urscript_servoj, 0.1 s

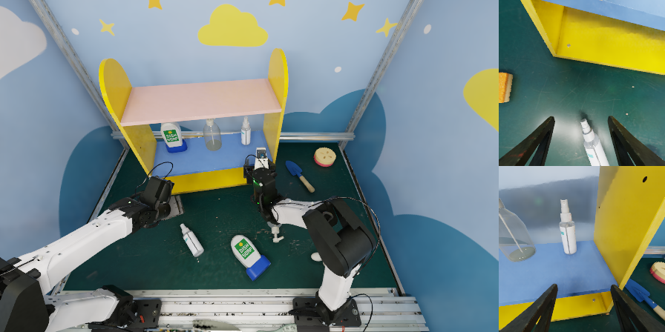R joints 33 106 53 43 29 5, 472 -106 183, 99 5 -16, 5 -100 0, 73. L joints -23 77 48 -32 -14 -39, 310 218 111, 53 4 -85, 30 -94 14, 73. Camera -52 -56 800, 63 -2 -78, -1 -100 2
servoj([0.5785, 1.8498, 0.9206, 0.7533, 0.5034, 0.0849]) # right
rq_move(54) # right
servoj([-0.4082, 1.3477, 0.8342, -0.5516, -0.2393, -0.6796]) # left
rq_move(52) # left

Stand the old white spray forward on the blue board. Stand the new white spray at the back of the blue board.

servoj([0.6009, 1.9601, 1.0571, 0.8521, 0.5304, 0.0277]) # right
rq_move(56) # right
servoj([-0.4565, 1.3848, 0.9368, -0.7525, -0.2052, -0.8151]) # left
rq_move(55) # left
